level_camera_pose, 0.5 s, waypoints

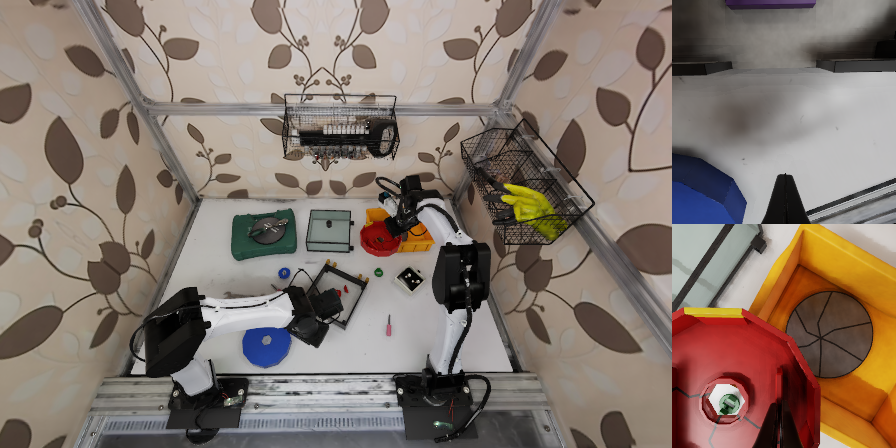R 193 756 587, -22 93 30, 85 3 53, 4. L -71 837 259, 4 100 6, 87 -1 -50, 0. Camera 885, 0 78 63, 100 0 0
R548689397478593530585503553004 L482709315504600506587499450000

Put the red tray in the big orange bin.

R562687409489592539597501524000 L484711318507599512588500453000
